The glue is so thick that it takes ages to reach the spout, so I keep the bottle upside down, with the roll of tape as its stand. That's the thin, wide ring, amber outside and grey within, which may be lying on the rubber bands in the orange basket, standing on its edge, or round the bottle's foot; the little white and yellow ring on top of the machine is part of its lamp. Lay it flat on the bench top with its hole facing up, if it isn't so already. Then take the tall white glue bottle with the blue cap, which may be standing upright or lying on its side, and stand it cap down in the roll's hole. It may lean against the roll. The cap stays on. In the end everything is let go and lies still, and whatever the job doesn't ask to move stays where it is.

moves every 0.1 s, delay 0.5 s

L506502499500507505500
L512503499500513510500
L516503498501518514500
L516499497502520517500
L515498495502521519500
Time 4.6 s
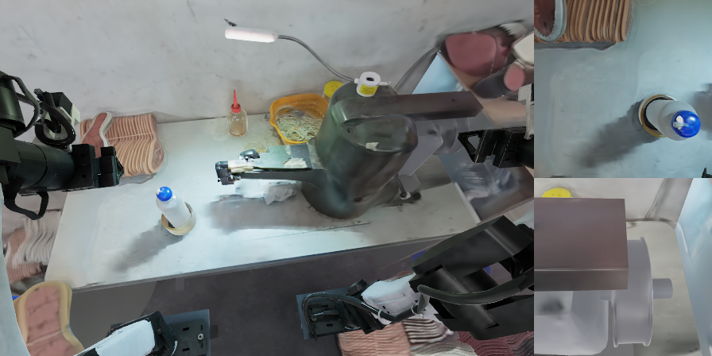C560 R616601337492555583599499510092 L427603313493589545599500514092

L514499496501521519500
L513500496500521520500
L513500497500520520500
L512501497500520520500
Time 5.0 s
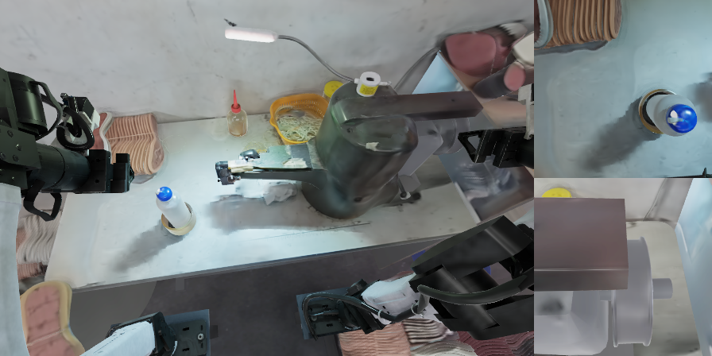C560 R616601337492555583599499510092 L432606313492589545600509499092

L511500497500520520500
L510501497500519520500
L510501497500519521500
L509502497500519521500
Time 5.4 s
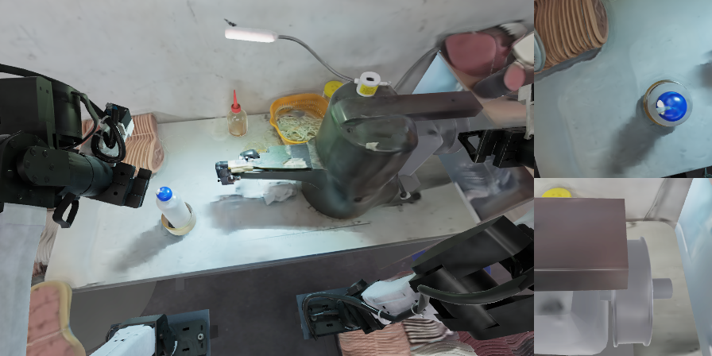C560 R616601337492555583599499510092 L439607312487587547592528473092

L508502498500518521500
L507503498500518521500
L507504498500518522500
L506505498499517522500
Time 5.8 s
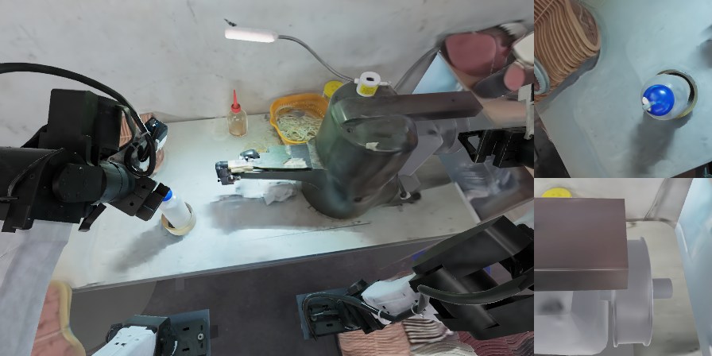C560 R616601337492555583599499510092 L445609311481586548577543453092

L505505499499517522500
L503506500500516522500
L503508499500516523500
L502508498499515523500
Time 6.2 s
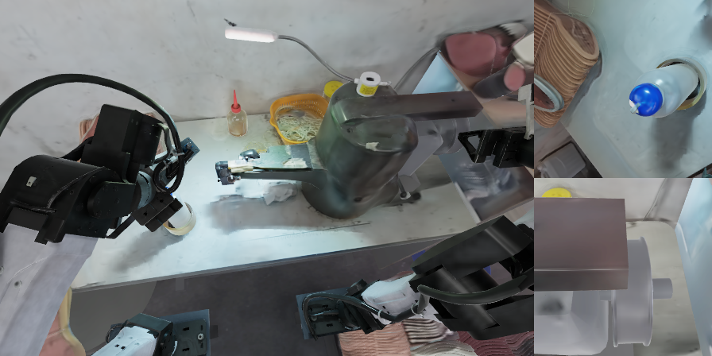C560 R616601337492555583599499510092 L449612311476583550559554439092

L502508499499515523500
L501508500499514524500
L501510500498514524500
L501511501497513525500
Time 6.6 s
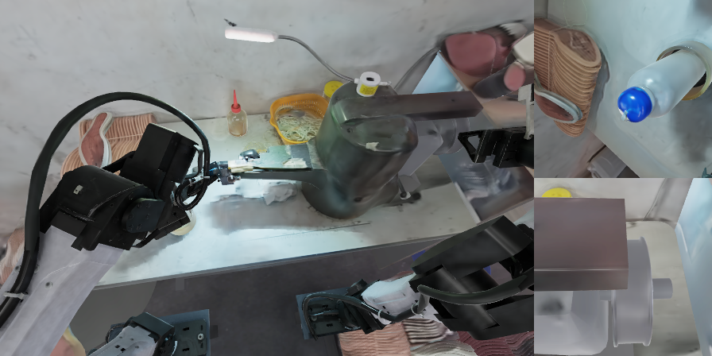C560 R616601337492555583599499510092 L453617310468579552533561428092

L501513501497513525500
L501514501496512525500
L500514501496512525500
L500514502496511525500
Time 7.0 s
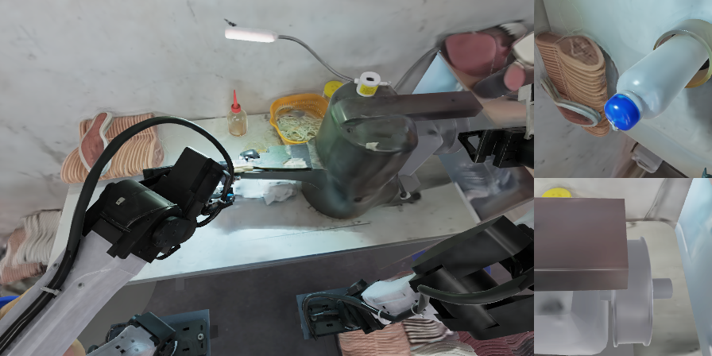C560 R616601337492555583599499510092 L455622309460573555506562422092

L500515502496511525500
L501514502495510525500
L501514501494510526500
L501514501493509525500
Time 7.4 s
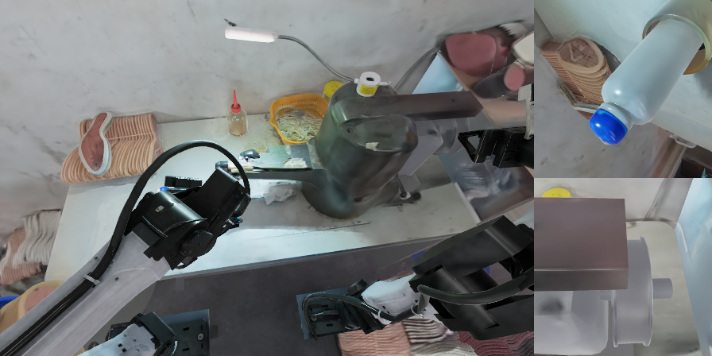C560 R616601337492555583599499510092 L456628308451567556481555419092

L501514501493509525500
L500507501496506518500
L500505501496506516500
L500505501496505515500
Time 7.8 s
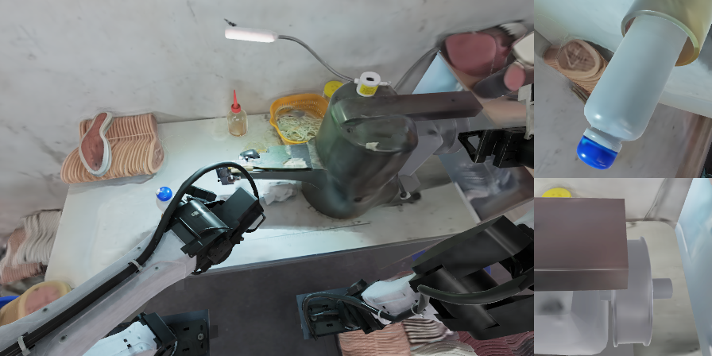C560 R616601337492555583599499510092 L457635308442558557460540418092

L500507500495505516500
L500504500496504513500
L500502500497504511500
L500503500497503511500
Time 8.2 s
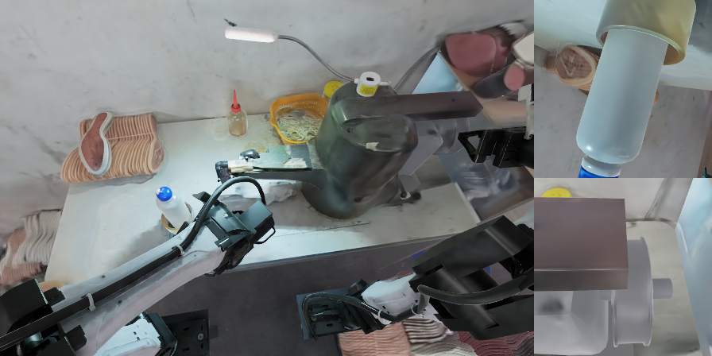C560 R616601337492555583599499510092 L458641308435550557447523419092

L500505500496504512500
L501506500496504512500
L501504500497503510500
L500501501498503507500
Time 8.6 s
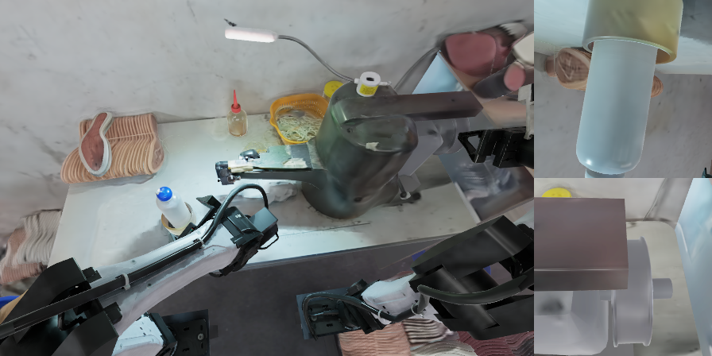C560 R616601337492555583599499510092 L458643308431546556443513419092

L500498501500502504500
L500496501501502503500
L501497501501502503500
L501497501501502503500
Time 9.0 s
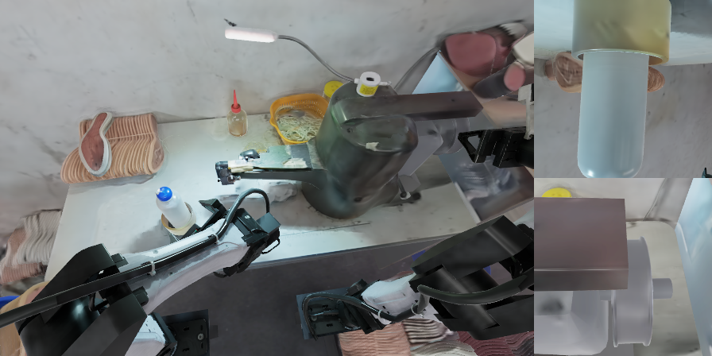C560 R616601337492555583599499510092 L458646308428542555440502420092

L500498501
hold
hold
hold
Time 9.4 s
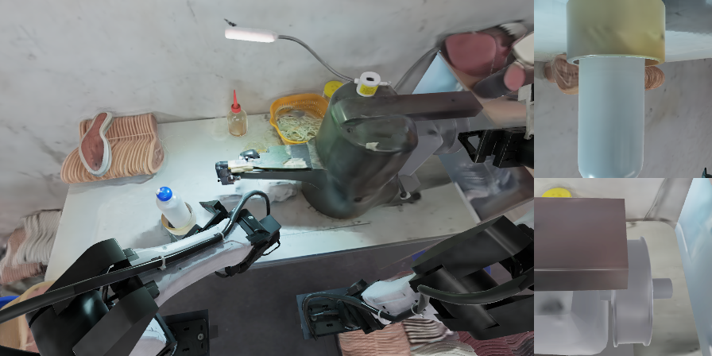C560 R616601337492555583599499510092 L458646308428541556439500421092

hold
hold
hold
L491502509
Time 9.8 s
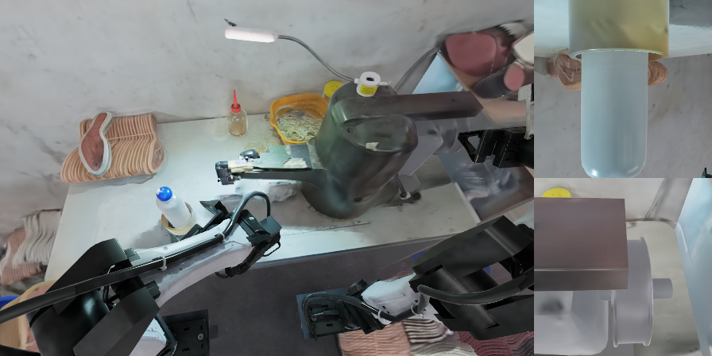C560 R616601337492555583599499510092 L458646308428539557438500421092

L483504519
L476504523
L475500520497501503500
L478499515495502505500
L485498509495502505500
L487498507496502504500
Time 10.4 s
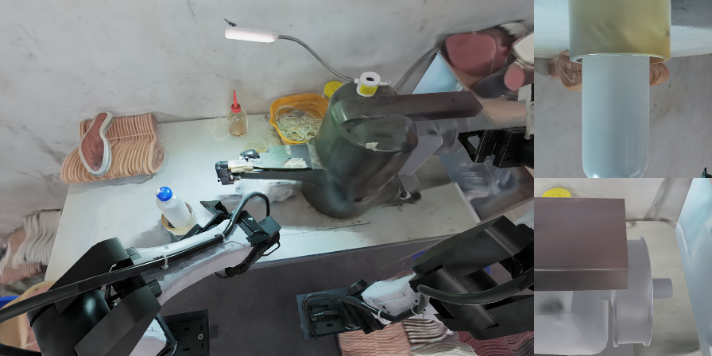C560 R616601337492555583599499510092 L456649312428540557439504421092

L488498508
L488498508
L489497506
L490498506
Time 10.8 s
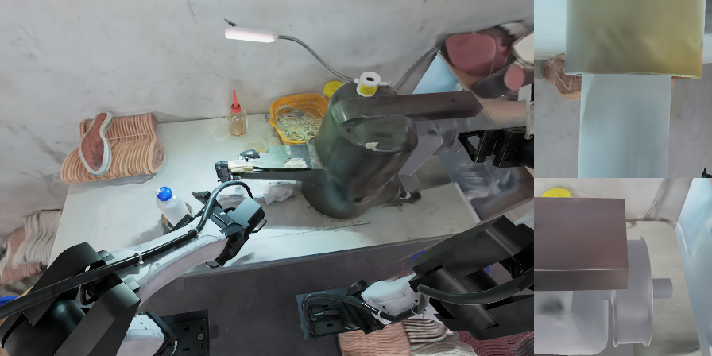C560 R616601337492555583599499510092 L451650316428540557438500421092

L491498506
L491498507
L492497506
L494496504
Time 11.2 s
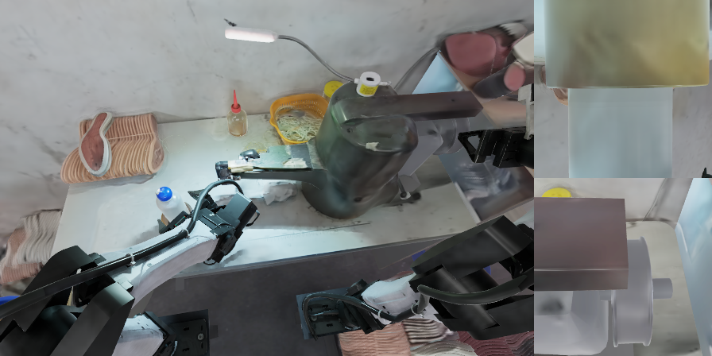C560 R616601337492555583599499510092 L448652318428539557437498422092

L496496503
L498496503502499497500
L498496503502499496500
L498495503503499496500
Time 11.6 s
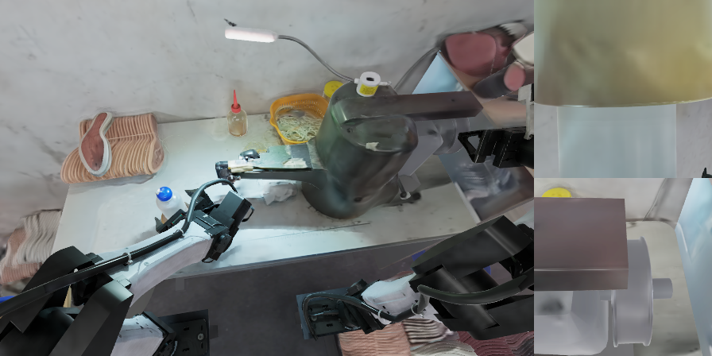C560 R616601337492555583599499510092 L445653320427539557437496422092

L498496503503499496500
L499496502502499497500
L500499501
hold
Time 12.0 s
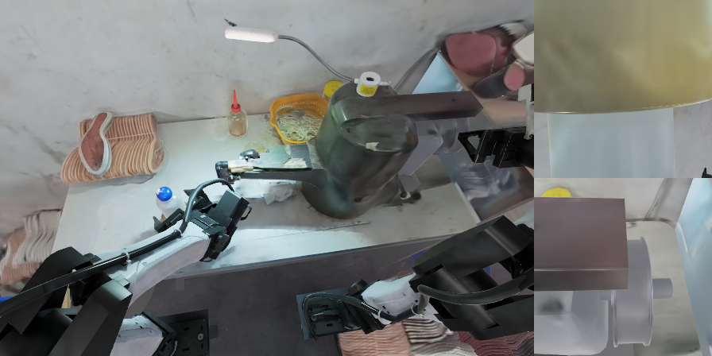C560 R616601337492555583599499510092 L445653320427538557437495422092

hold
hold
L501498501
L501498501
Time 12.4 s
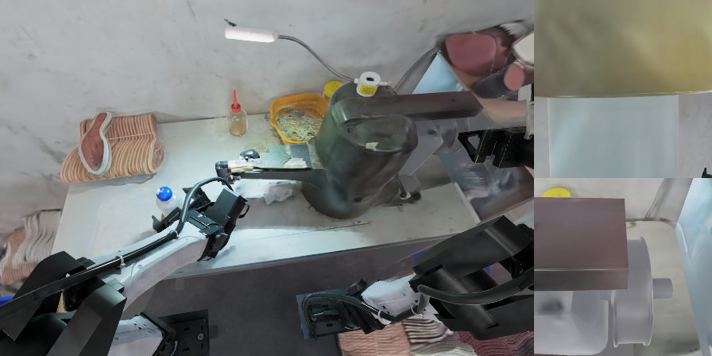C560 R616601337492555583599499510092 L445652320428539557438498422092

L501498502
L501498502
L501498502
L501498502
hold
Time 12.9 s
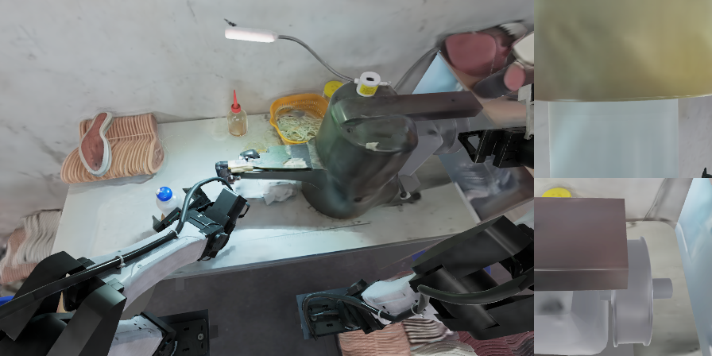C560 R616601337492555583599499510092 L444652320428540556438497422092

hold
hold
hold
L500500500500500500460
L500500500500500500460
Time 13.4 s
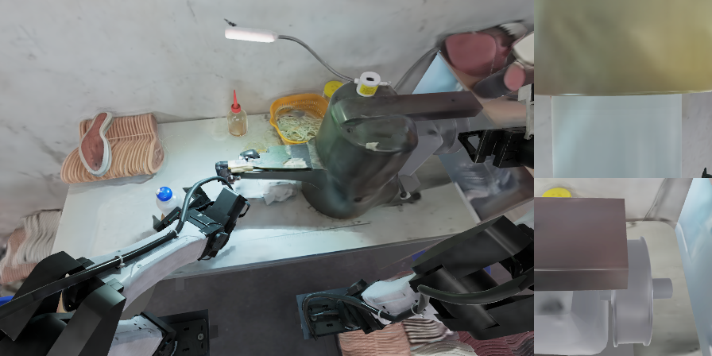C560 R616601337492555583599499510092 L445651321428540557438499422092

L500500500500500500460
L500500499500500500460
L500500499500500500460
L500500500500500500460
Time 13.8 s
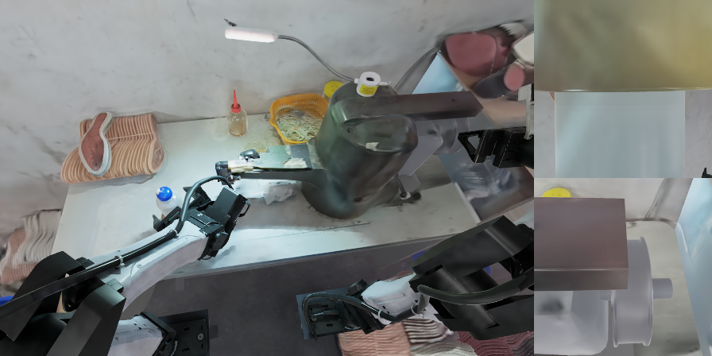C560 R616601337492555583599499510092 L445651321428540557438499422064

hold
hold
hold
hold
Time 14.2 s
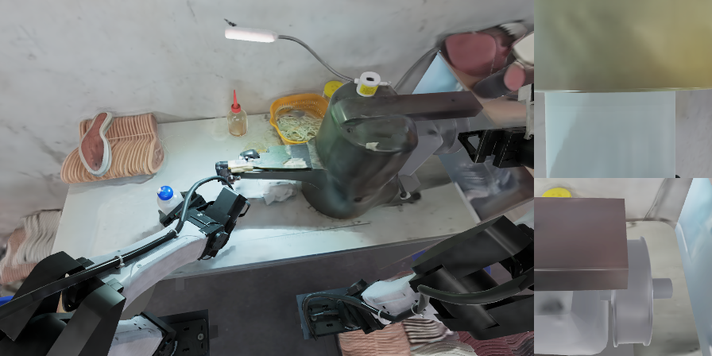C560 R616601337492555583599499510092 L445652320428540557438499422057

L500486500
L500472500
L501459502503500499490
L502453505505500498490
L497462504512498495490
L491472502518495492490
L483483499521494490490
L477492496521493490490
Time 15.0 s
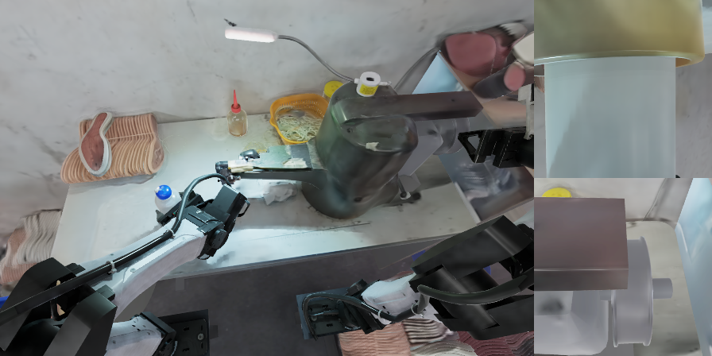C560 R616601337492555583599499510092 L444646320428541555438495422057

L473501492518493491490
L472505492515494492490
L482507493520492485490
L491507494525489478490
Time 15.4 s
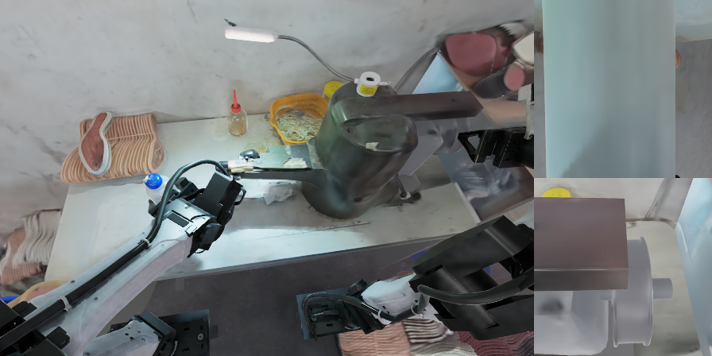C560 R616601337492555583599499510092 L442634322430537561443521421057

L498507497535484468490
L498506498545479459490
L498505498551476454490
L498505498554475452490
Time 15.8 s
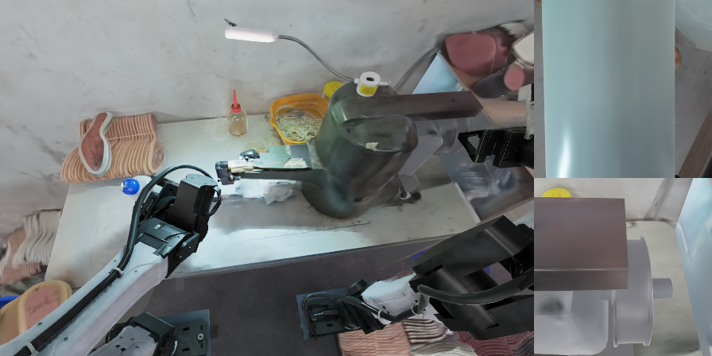C560 R616601337492555583599499510092 L435633320429533563455547424057

L499504498555474451490
L499505498556473450490
L499504498556473450490
L499504498556473450490
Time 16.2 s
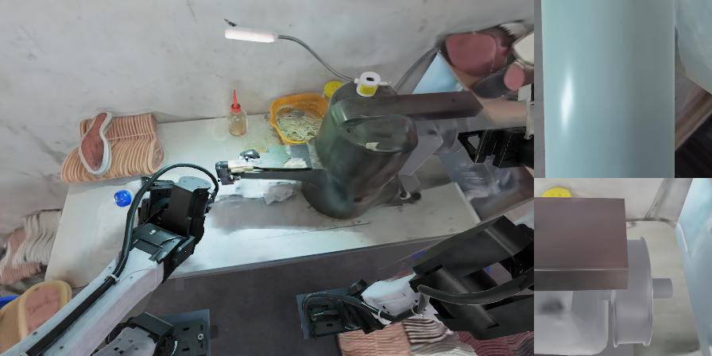C560 R616601337492555583599499510092 L435633320430533563493585447057

L499504499553475453490
L499503499549477456490
L502508505540483466490
L504512511534487474490
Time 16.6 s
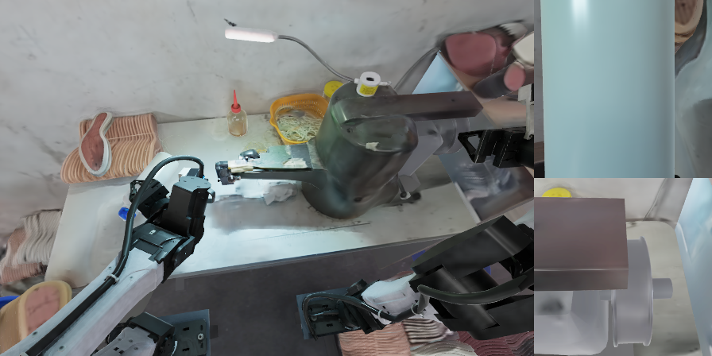C560 R616601337492555583599499510092 L434633320430533563539592495057

L505519512526491482490
L504525509520493486490
L503524505517494489490
L503522501514495491490
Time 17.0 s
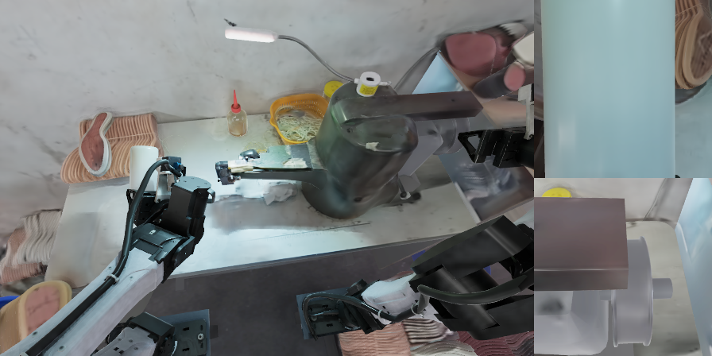C560 R616601337492555583599499510092 L435633321430532564568556546057

L501520498511496494490
L500518495508496495490
L500517493506497497490
L501516493506497497490
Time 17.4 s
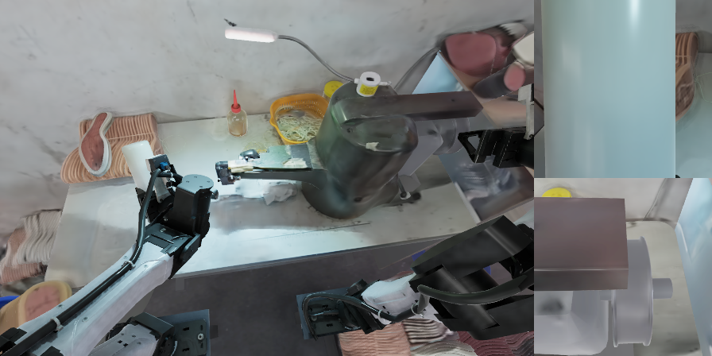C560 R616601337492555583599499510092 L437637327432527568573525564057

L501515493505498498490
L501515492505498498490
L501514492504498499490
L500511492
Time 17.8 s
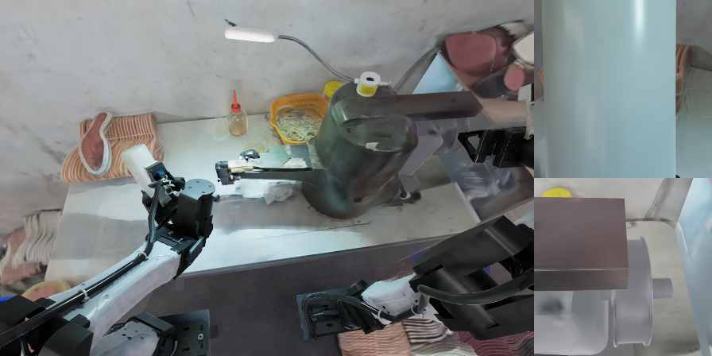C560 R616601337492555583599499510092 L438642327431524569572509569057

L499509493
L499506493
L499506494
L499507494
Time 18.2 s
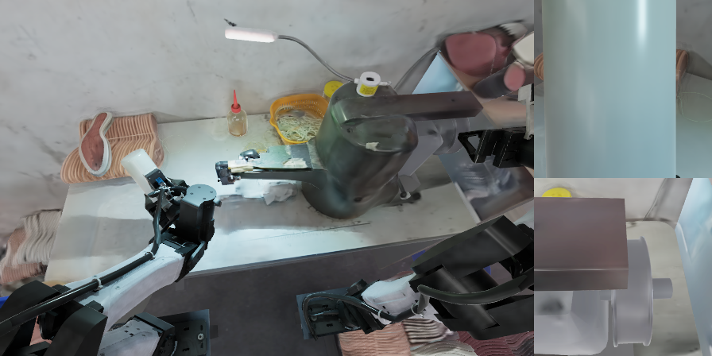C560 R616601337492555583599499510092 L438644327432523569571501570057

L500507494498500502490
L500505495
L500502497
L500501498
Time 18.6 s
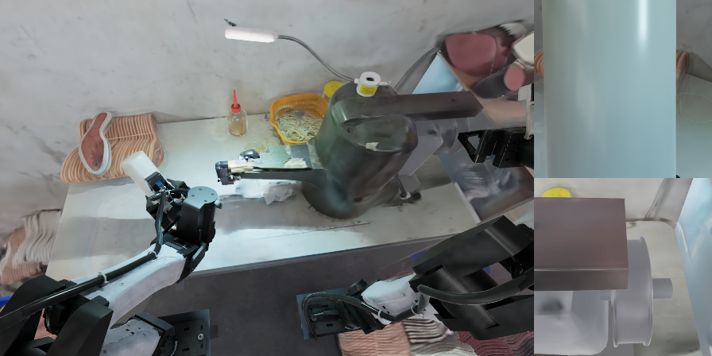C560 R616601337492555583599499510092 L438644327431522569571499571057

hold
hold
hold
L500503499
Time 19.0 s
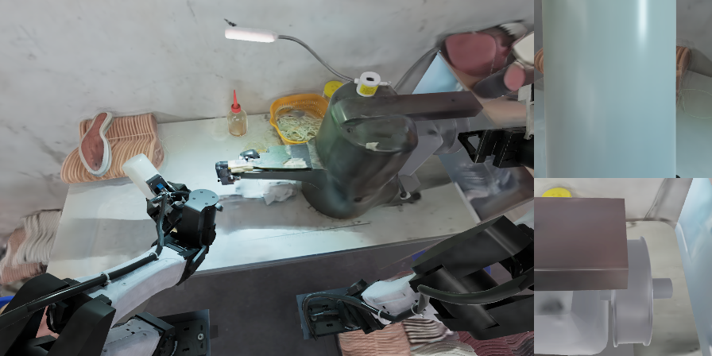C560 R616601337492555583599499510092 L438646326431522569571501571057

L501506499
L502508499
L502509499
L501506499
L501505499
L501506499
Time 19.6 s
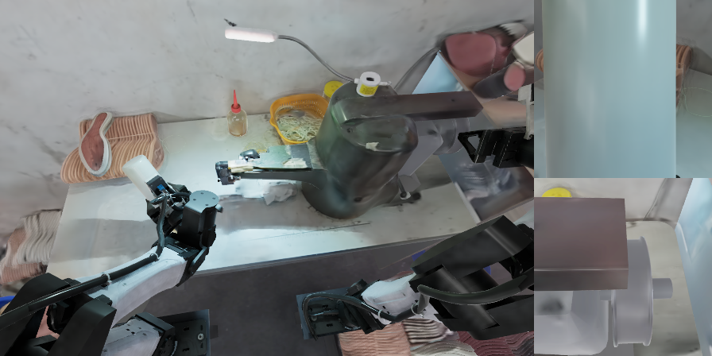C560 R616601337492555583599499510092 L438647325431522569571502570057

L502508499
L501509498
L501506499
L501505499
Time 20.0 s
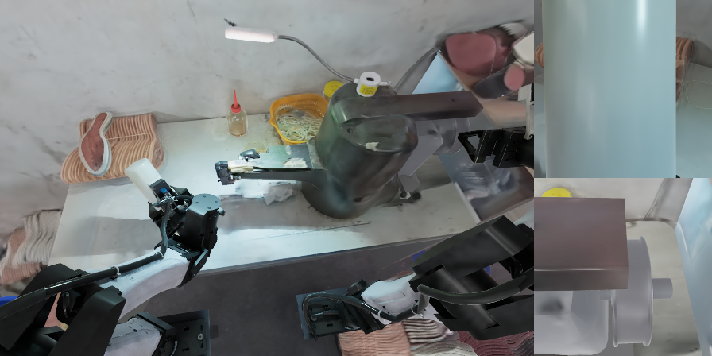C560 R616601337492555583599499510092 L439649325431522569571503570057

L501506499
L501508499
L501509499
L501506499
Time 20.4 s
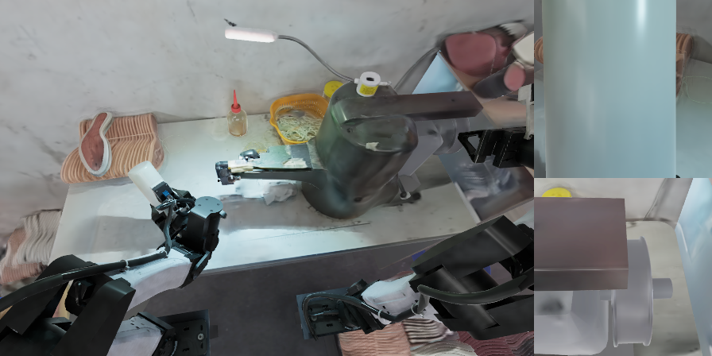C560 R616601337492555583599499510092 L439652324431523569571503570057

L501505499
L501506499
L502508499
L502509498
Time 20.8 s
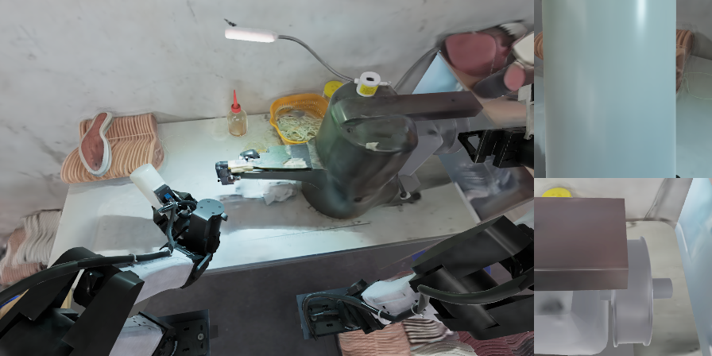C560 R616601337492555583599499510092 L440654324431522569571503570057

L501505499
L500505499
L500506499
L501509498
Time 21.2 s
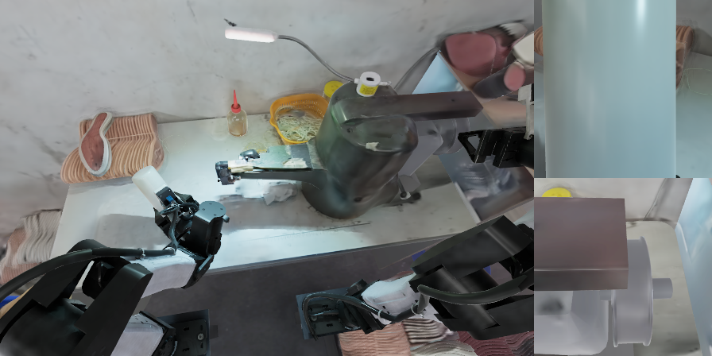C560 R616601337492555583599499510092 L440656323431522569571503570057

L501507498
L500504499
hold
hold
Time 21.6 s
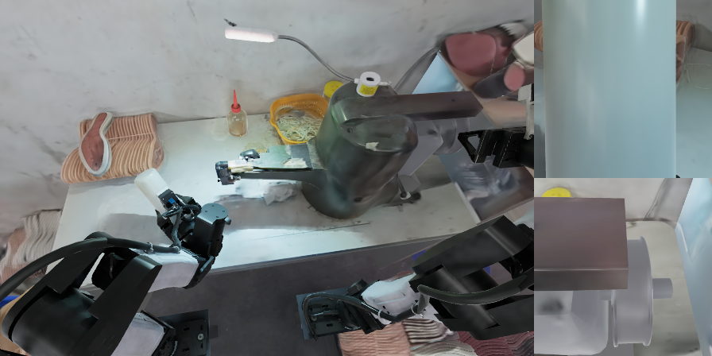C560 R616601337492555583599499510092 L441658323431522569571502570057

hold
L500500500501499500536
L500500500501499500536
L500500501501500500527
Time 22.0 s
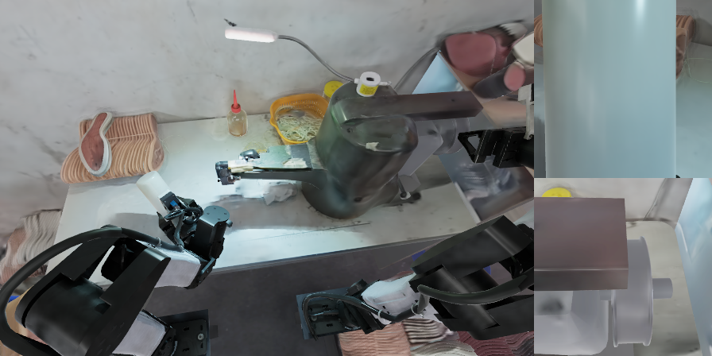C560 R616601337492555583599499510092 L441660322431522569571503570057

hold
L501502500
L500503500
L508492492496501499500
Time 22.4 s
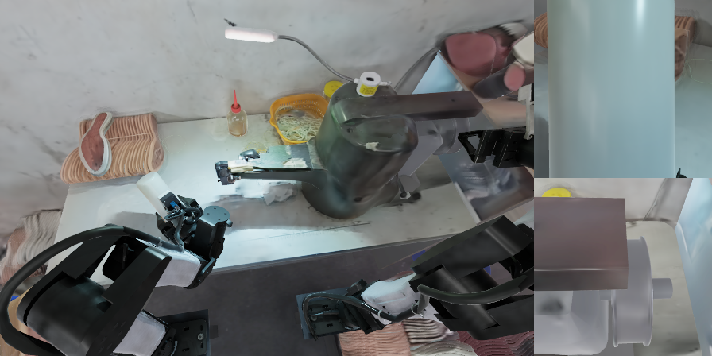C560 R616601337492555583599499510092 L441659322430521569570501571090

L516483483494501497500
L525465484502500490500
L528459487510497484500
L531455491514495480500
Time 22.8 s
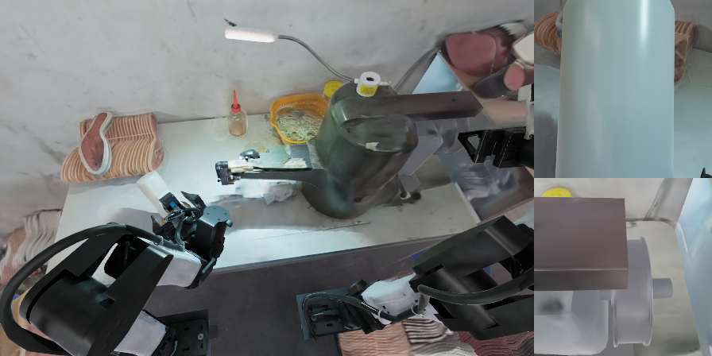C560 R616601337492555583599499510092 L441660322430522568570504571091

L531456490516494479500
L523469497517494480500
L515483503517494481500
L507492504512496486500
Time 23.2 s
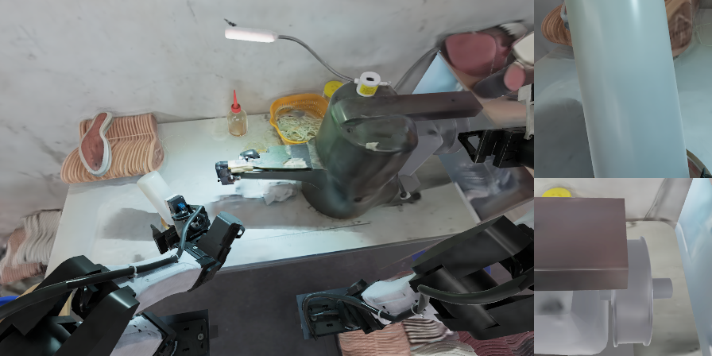C560 R616601337492555583599499510092 L445656313431532565572524565091

L505494504507498491500
L505494503505499494500
L504494503504499495500
L504494503503500496500
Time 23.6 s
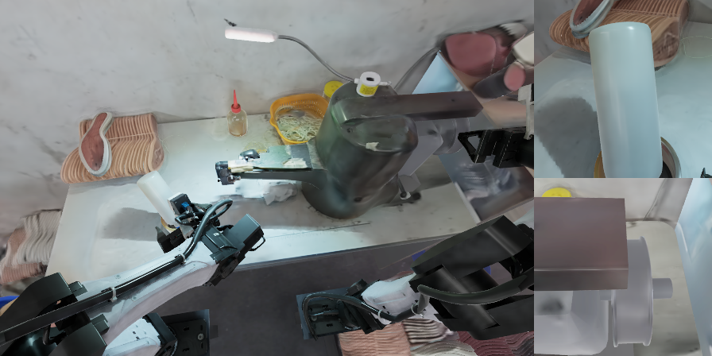C560 R616601337492555583599499510092 L452647310432534565572511569091

L503495503502500497500
L501497501
hold
hold
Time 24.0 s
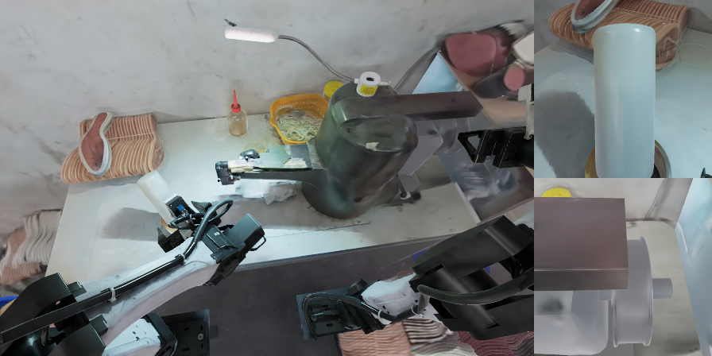C560 R616601337492555583599499510092 L452646310433534565571504571091

hold
hold
hold
hold
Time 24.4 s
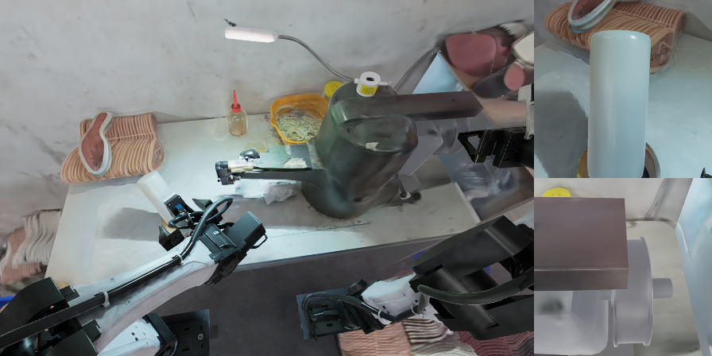C560 R616601337492555583599499510092 L453645311433535566571501571091

hold
hold
hold
hold
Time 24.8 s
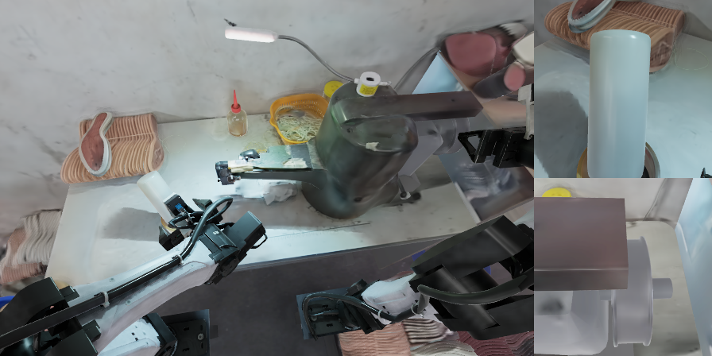C560 R616601337492555583599499510092 L453645311434535566571501571091

hold
hold
hold
